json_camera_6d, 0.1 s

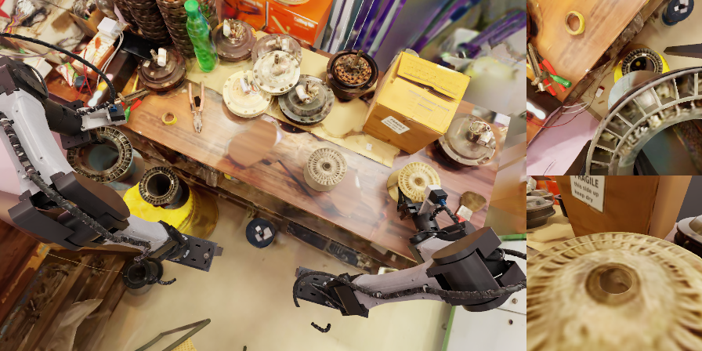R 452 40 813, -10 -86 50, 100 -10 3, 58. L -415 -103 670, 6 12 99, 30 94 -13, 34. Camera 820, 0 -28 -96
{"right": {"position": [0.452, 0.040, 0.813], "rotation": [-0.026, -0.503, -0.864, 0.995, -0.096, 0.026], "gripper": 0.058}, "left": {"position": [-0.415, -0.103, 0.670], "rotation": [0.951, -0.308, -0.025, 0.302, 0.944, -0.132], "gripper": 0.034}}

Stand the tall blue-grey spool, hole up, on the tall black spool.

{"right": {"position": [0.450, 0.044, 0.817], "rotation": [-0.020, -0.517, -0.855, 0.996, -0.087, 0.029], "gripper": 0.017}, "left": {"position": [-0.407, -0.097, 0.700], "rotation": [0.926, -0.352, -0.136, 0.321, 0.925, -0.204], "gripper": 0.000}}
